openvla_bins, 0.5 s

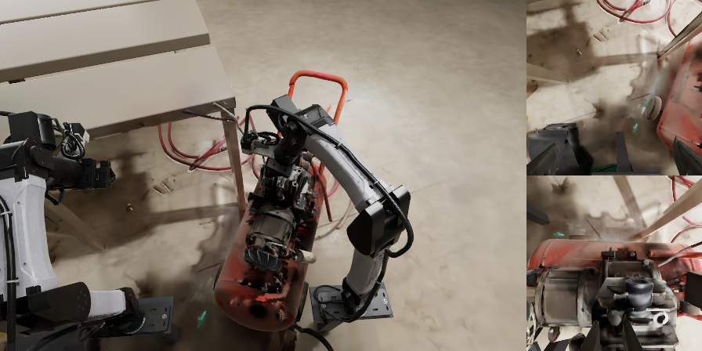R 20 -11 824, -36 43 83, 28 -80 53, 17. L -419 7 719, -2 11 99, 100 -5 3, 92. Camera 1363, 0 -56 -83

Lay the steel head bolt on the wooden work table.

128 127 128 128 128 128 46 128 128 128 128 128 128 255
